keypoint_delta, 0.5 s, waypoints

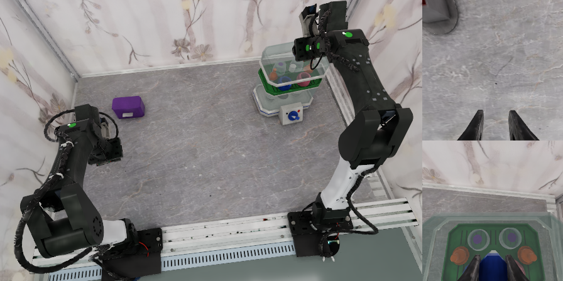R 278 600 654, -15 71 69, 97 -1 22, 28. L -345 766 340, -4 99 16, 97 0 26, 28. Camera 872, -2 89 47, 100 2 0

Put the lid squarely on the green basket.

R500506503512501502489501497 L500500500500500500500500501
